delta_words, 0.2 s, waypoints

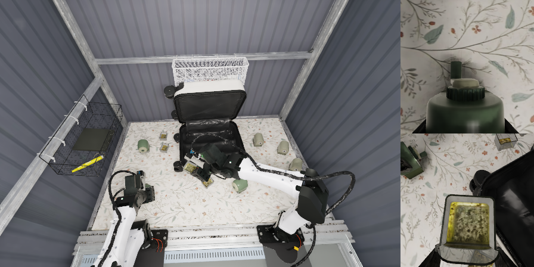R -32 704 372, -60 74 30, 45 0 89, 53. L -287 825 308, -6 87 48, 99 -2 15, 63. Camera 873, -1 76 65, 100 2 0

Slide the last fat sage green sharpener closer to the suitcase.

R left 8 up 3 near 29 tipaway 1 ccw 3 tipleft 3 close 11 L left 3 down 1 away 3 tipaway 1 ccw 1 tipleft 1 close 10
